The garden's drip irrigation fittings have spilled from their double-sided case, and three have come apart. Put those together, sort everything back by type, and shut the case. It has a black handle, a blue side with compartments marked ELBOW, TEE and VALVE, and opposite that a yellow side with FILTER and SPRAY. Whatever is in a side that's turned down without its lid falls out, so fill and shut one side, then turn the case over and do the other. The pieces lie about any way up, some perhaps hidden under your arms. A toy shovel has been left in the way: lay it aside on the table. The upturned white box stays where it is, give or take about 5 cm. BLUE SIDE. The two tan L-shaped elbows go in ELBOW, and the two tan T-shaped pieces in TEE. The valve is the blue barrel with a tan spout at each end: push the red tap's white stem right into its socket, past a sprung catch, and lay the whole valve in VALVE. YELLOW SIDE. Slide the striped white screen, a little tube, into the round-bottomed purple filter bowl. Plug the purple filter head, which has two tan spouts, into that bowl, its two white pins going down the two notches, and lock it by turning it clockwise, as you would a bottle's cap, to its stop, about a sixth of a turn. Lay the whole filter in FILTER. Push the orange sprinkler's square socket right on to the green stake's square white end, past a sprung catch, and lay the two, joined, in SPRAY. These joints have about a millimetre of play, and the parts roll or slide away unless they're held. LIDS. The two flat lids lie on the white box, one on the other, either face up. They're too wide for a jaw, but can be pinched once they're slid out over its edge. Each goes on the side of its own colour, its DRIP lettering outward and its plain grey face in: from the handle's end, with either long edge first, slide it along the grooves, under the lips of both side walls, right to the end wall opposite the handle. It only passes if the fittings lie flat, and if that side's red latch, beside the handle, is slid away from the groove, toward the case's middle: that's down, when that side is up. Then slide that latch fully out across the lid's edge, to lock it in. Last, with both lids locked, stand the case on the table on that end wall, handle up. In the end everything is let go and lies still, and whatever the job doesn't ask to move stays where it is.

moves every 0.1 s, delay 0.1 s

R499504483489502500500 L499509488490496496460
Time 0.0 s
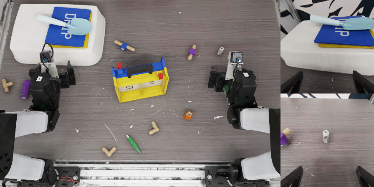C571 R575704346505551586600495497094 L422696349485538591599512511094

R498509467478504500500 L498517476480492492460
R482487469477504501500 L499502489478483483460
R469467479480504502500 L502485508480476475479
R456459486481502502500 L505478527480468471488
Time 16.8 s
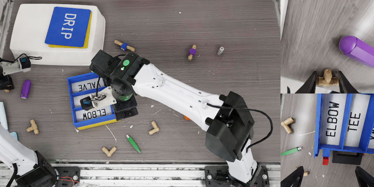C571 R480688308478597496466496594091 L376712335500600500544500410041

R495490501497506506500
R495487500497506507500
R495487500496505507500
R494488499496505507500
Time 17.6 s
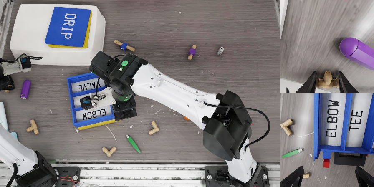C571 R479689308478597495471499596091 L376712335501600500545500411041

R498490501501500503500
R498493501
R499497500
hold
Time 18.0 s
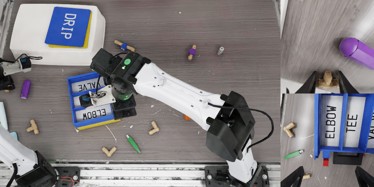C571 R479686308474596495472498596091 L376712335501600500545500411041

hold
R500500501501499500460 L500500500500500500460
R500500501501500500460 L500500500500500500460
R500500501501500500460 L500500500500500500482
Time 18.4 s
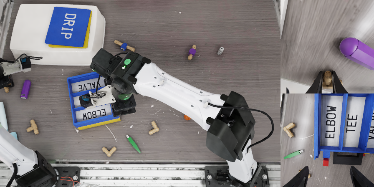C571 R479686308474596495472498596062 L376712335501600500545500411016

R500500500500500500460 L500500500500501500487
R500500500500500500460 L500500500500500500487
R500500500500500499477 L500500500500500500487
hold
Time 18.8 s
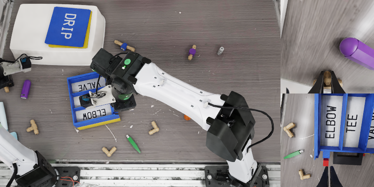C571 R479686308474596495472498596002 L376712335501600500545500411014

hold
hold
R502502500
R502502500
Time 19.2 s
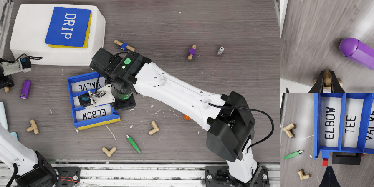C571 R478686308473596495472497596000 L376712335501600500545500411014

R501502500
R499501501500500500500
R498501503501501501500
R497508502501503502500
R495513501501505503500
R498520498501506502500
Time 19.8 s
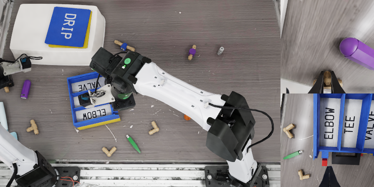C571 R478686308473596495472497596000 L376712335501600500545500411014

R500522496501505502500
R501518497501503501500
R499514498
R500510497500501501500
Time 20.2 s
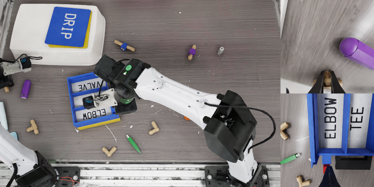C571 R480694308474596496477498597000 L376712335501600500545500411014

R504510495499500499500
R506501494498500498500
R508494492498500497500
R508484492498500497500
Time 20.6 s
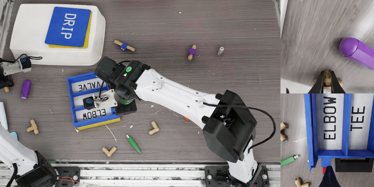C571 R480695308474596496477498597000 L376712335501600500545500411014

R507475493498500497500
R500472497500500501500
R496475500502500503500
R499486498
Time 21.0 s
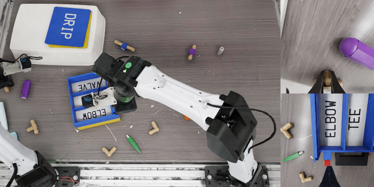C571 R480689308474597495477498597000 L376712335501600500545500411014

R500493497
R501495497
R501495497
R500495497
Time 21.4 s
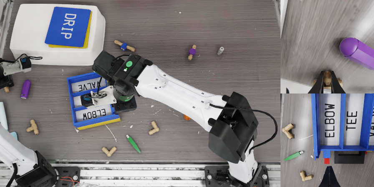C571 R480688308474596496477498597000 L376712335501600500545500411014

R500495498
R500496498
R500497499
hold
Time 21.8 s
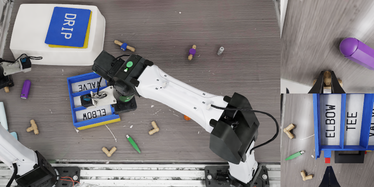C571 R480686307473596496477498597000 L376712335501600500545500411014

hold
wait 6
R510498497501498494529 L506484493498491500490
R520495495503497489529 L512468487496482500490
R527495490506493485520 L529450484498468503490
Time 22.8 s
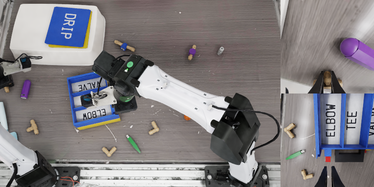C571 R481686307476597496477498597019 L377712335501600499548499412014

R530496487509491483500 L542434486503459507490
R531499484509489483500 L557432487509454510490
R533505482509489482500 L564441483511452509490
R534512482508490481500 L567457479511450505490
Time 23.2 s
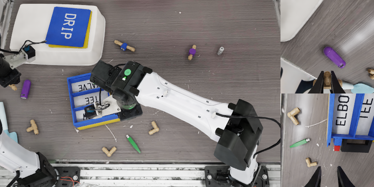C571 R487684302489599503469494595029 L392695332496600503573505432014

R534515483507490481500 L567465479513448503490
R532517484507490483500 L566472481515447500490
R530517485507490484500 L566474483518447498490
R527521487507491486500 L564479487520446494490
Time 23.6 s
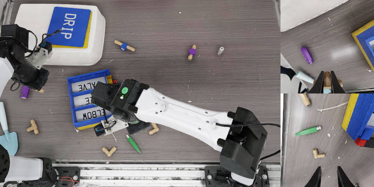C571 R496689295506599508459495591029 L418686325492599512594511467014

R522524489507491488500 L563483490521446491490
R517527494505493491500 L556491494520451488490
R512528498503495494500 L551496498520457487490
R509522501501497496500 L532503499515472491490
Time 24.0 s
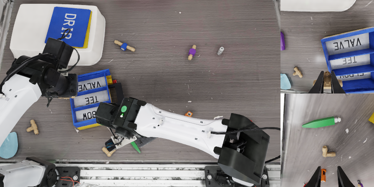C571 R503697289518598513451497587029 L441684318493598521600505507014

R509518501500498496500 L518507499510485496490
R506512501500498497500 L505501504508492499490
R505509501500498497500 L500495508508495500490
R504507501500498497500 L499490510509496500490
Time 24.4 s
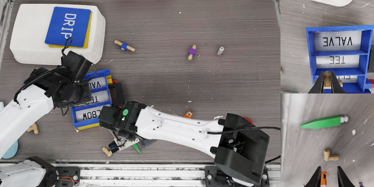C571 R505700289519597514450497587029 L448689314495597523598500522014

R504506501500498497500 L498490509508497501490
R505506501499498497500 L498491508507498501490
R505506500499498497500 L497490508507499502490
R504506500499499497500 L498491507506499501490
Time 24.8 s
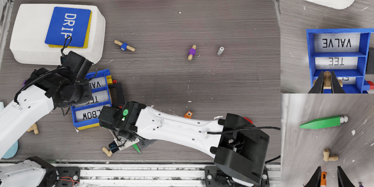C571 R505700289519597514450497586029 L448688315495597525597499524014

R503505501 L498493505505499501490
R502504501 L499496503
R502504501 L500498502
R501503500
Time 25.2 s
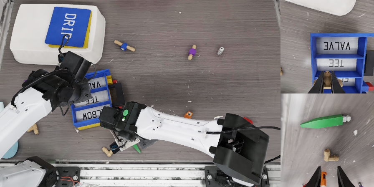C571 R505701289520597514449498586029 L447686317493595530597499525014

R501502500
hold
hold
hold
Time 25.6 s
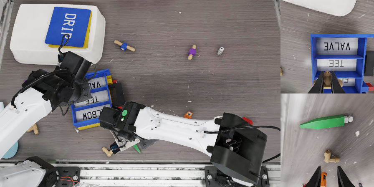C571 R505702289521597514449499586029 L447686317493595530597499525014

R499505501501501502500 L503506506503502499490
R497511503502502503500 L506511512506503498490
R500519503502502503500 L505521510506503498490
R501522504501503503500 L503526507505503499490
R503522504501502502500 L501526503502503500490
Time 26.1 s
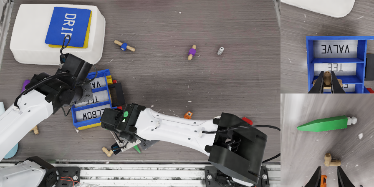C571 R506705289521597514449498586029 L448690318495594534597497524014

R503519505501502501500 L500523501501502501490
R503513504500502501500 L500518500499502501490
R503509503500502500500 L498516497498502502490
R502505502 L498511498498502502490
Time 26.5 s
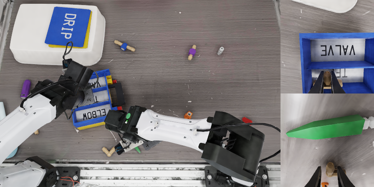C571 R508711289522597514450499586029 L448697318495594534597497523014

R501504501 L498508498498502502490
R500503501 L499506499
R500502501 L499506498
R500502501 L499506498
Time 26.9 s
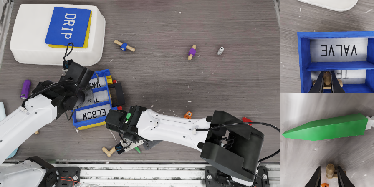C571 R508711290522597514450499587029 L448698318495594534597497523014

R500502501 L499505499
L499505498
L499503499
L499502499
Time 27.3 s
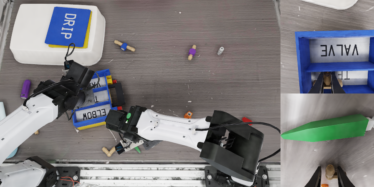C571 R508712290522597514450499587029 L448699317494594533598498522014

hold
hold
hold
R501500500500500500472 L500500500500499500514
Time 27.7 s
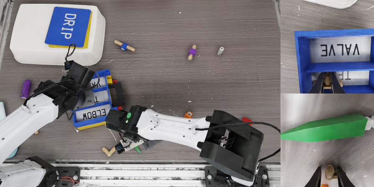C571 R508712290522597514450499587029 L448699317494594533598499521014

R501500500500500500472 L500500500500500500512
R500499500500500500487 L500500500500500499510
R500499500500500500487
R500499500500500500487
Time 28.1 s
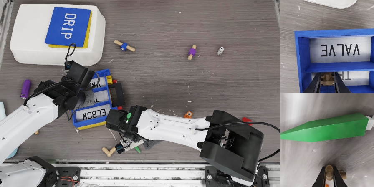C571 R508712290522597514450499587014 L448699317494594533598499522026

hold
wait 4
R507486494497508498490 L496493492497499501500
R514472488495515496490 L492486485493498503500
R507459487493531500490 L489469484494491503500
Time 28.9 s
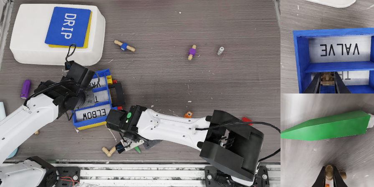C571 R510711290524596513453500588014 L447699316494595532598499521025

R495449487493544505490 L489453487497485501500
R482450493493551510490 L478456485501464499500
R475454495493552511490 L466467480502447498500
R470462498492552510490 L455486473500438498500
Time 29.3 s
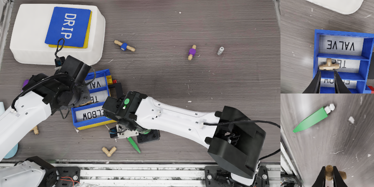C571 R507700290521598499491503600014 L445688314491595530593497538025

R465468499492552509490 L451495473499436498500
R460475502490552508490 L449500474500437498500
R458480504489552507490 L449504472499439499500
R453480509489552508490 L448509470498440499500
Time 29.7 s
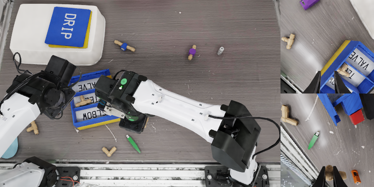C571 R495690293505599488539509592014 L432686308480596520555494583025

R449480511490552508490 L450511471498440499500
R445481514490551509490 L450514473499441498500
R442483516490550509490 L451517475499442498500
R444488518492543510490 L457523478499450498500
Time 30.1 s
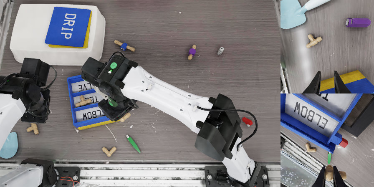C571 R479685299488598483577520561014 L415690301475597505496494600025

R447492519494537510490 L462528483500457498500
R462499513496523507490 L477529484497473498500
R473503509498512506490 L487525484495484498500
R483503503499505505490 L496515490496493499500
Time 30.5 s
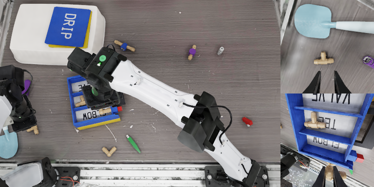C571 R466684305476596485591527532014 L403699295477597492456497590025

R488499501500502505490 L499507494497496499500
R489497501500500505490 L499502496498497500500
R491498500500499504490 L500501495498497500500
R491498500500499504490 L500501494498498500500
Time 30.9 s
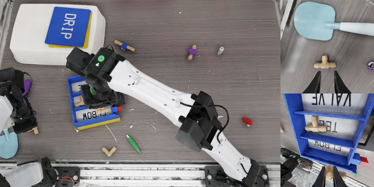C571 R465685305475596485592528529014 L403701294477597491454498589025

R491497500501499504490 L500501494497498500500
R492498500501499503490 L500501494497498500500
R494498500 L500500495497498500500
R496498500 L500500495
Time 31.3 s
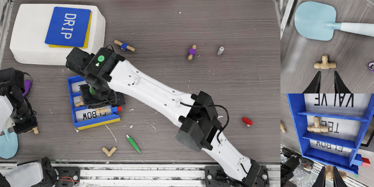C571 R464685305474595485591530529014 L403702294478597490453498588025

R497499500 L500499496
L500499498
hold
hold
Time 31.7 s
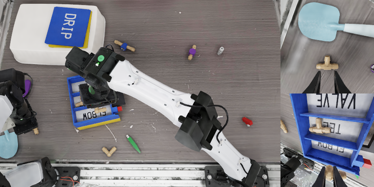C571 R463685305473595485591531529014 L403702293478597488452500588025

L499498501
L499498501
L499498502
L499499502
L499499502
L499499502
L499499502
L499499502
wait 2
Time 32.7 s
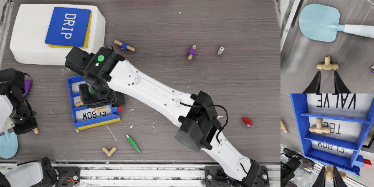C571 R463685306473595485591531529014 L403702293478597488452500588025

hold
R498505502501501500490 L498504503502501500504
R496510505503502500490 L496508506504501501500
R495518505503502499490 L494514505504501501500
R497527503503502497490 L494520501503501500500
R499529501502501497490 L495522497
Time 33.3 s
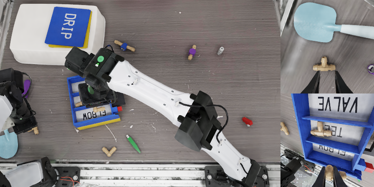C571 R462686307471595487591531528014 L401703294477597490452497587029

R500529499501501497490 L496522497500501500500
R500525499 L498520498
R501521499 L498518497499501500500
R502516498501500498490 L499514495499501499500
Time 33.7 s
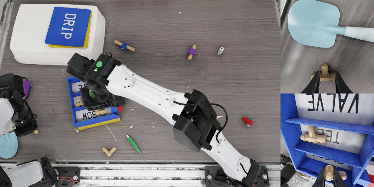C571 R462694306474595486592529528014 L400708293477597490451498587029

R504511498501500498490 L500511494498501499500
R502504499 L501508494
R503504498 L502507495
R503503498 L502506496
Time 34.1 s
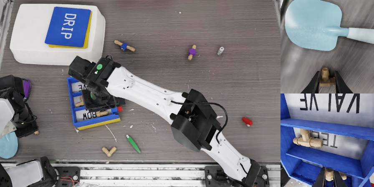C571 R462697306474596486592529528014 L400710292477597490451498587029

R503502498 L502506496
R503502498 L502506496
R504502498 L502506496
R503501498 L501505496
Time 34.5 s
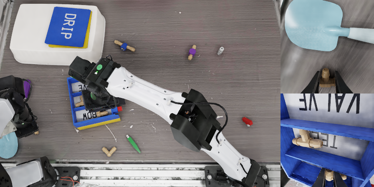C571 R462698306475596486592528528014 L400711292478597489452499587029

R502499499 L501503498
R501497500
R501497500
R501497500
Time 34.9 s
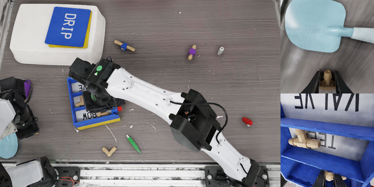C571 R463699306476596486592527528014 L400712291478597489452499588029

R501497500
R501497500
R500497500
R500497500
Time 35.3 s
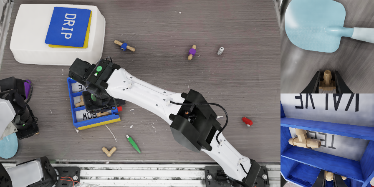C571 R463699306476596487592527528014 L400712291478597489452499588029

R500497500
R500497500
R500497500
R500498500
R500497500
R500497500
R500498500
R500498500
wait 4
R499500500499500500514 L500500500500500500471
